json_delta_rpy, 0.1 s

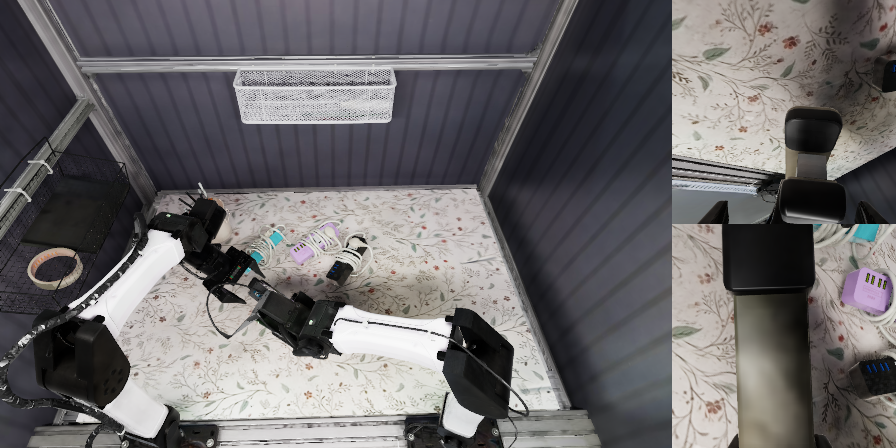R 238 38 148, 61 23 -76, 70 -60 38, 32. L 281 134 184, -6 -52 -85, 75 -58 31, 65. Camera -114 -52 904, 62 -1 -78, -3 -100 0

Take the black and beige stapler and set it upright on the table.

{"right": {"grip": 0.00}, "left": {"position": {"x": 0.0, "y": -2.2, "z": -3.0}}}
